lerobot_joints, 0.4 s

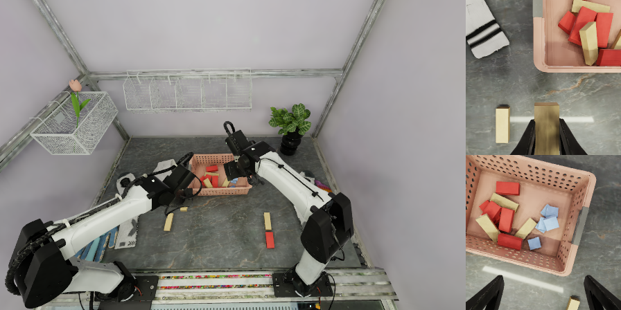R joints 33 101 93 -58 7 16, 365 -95 180, 40 12 -91, 26 -96 -1, 85. L joints -39 85 63 -48 -13 -38, 281 127 116, 38 -3 -92, 1 -100 4, 24. Camera -50 -63 790, 64 -1 -77, -2 -100 0
{"right_j1.pos": 32.9, "right_j2.pos": 100.8, "right_j3.pos": 93.0, "right_j4.pos": -57.8, "right_j5.pos": 7.0, "right_j6.pos": 16.0, "right_grip.pos": 90, "left_j1.pos": -38.6, "left_j2.pos": 85.2, "left_j3.pos": 63.1, "left_j4.pos": -47.8, "left_j5.pos": -12.5, "left_j6.pos": -37.7, "left_grip.pos": 26}

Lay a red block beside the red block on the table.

{"right_j1.pos": 34.0, "right_j2.pos": 112.6, "right_j3.pos": 105.6, "right_j4.pos": -58.2, "right_j5.pos": 7.1, "right_j6.pos": 15.4, "right_grip.pos": 90, "left_j1.pos": -39.4, "left_j2.pos": 76.2, "left_j3.pos": 49.7, "left_j4.pos": -39.2, "left_j5.pos": -11.6, "left_j6.pos": -35.7, "left_grip.pos": 0}
